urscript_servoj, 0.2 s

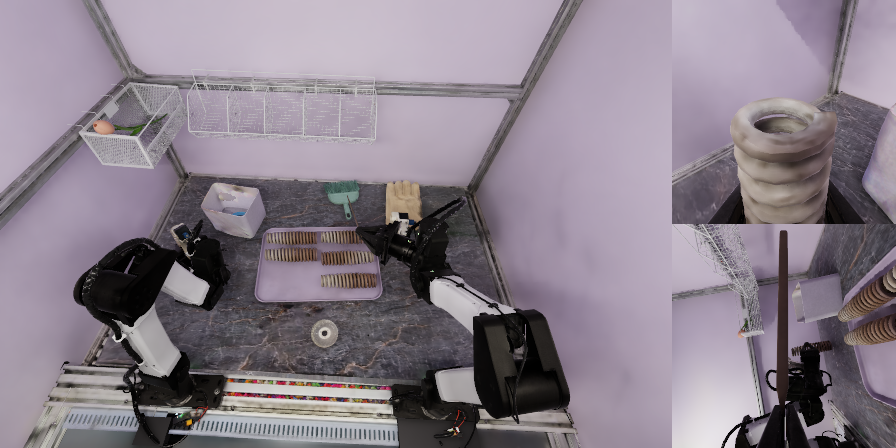R joints 10 80 35 34 -51 90, 344 -116 222, 49 87 -11, -18 -3 -98, 5. L joints -10 103 23 67 -58 -11, 361 385 109, 65 75 -14, 76 -65 -1, 47. Camera -107 -62 824, 62 1 -79, 4 -100 1
servoj([0.1699, 1.3913, 0.6177, 0.5932, -0.8937, 1.5725]) # right
rq_move(240) # right
servoj([-0.1774, 1.8057, 0.4072, 1.1667, -1.0184, -0.1966]) # left
rq_move(124) # left

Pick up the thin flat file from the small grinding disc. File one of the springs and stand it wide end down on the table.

servoj([0.1687, 1.3900, 0.6289, 0.5769, -0.8825, 1.5650]) # right
rq_move(255) # right
servoj([-0.1650, 1.8835, 0.3787, 1.3003, -1.0509, -0.1733]) # left
rq_move(252) # left
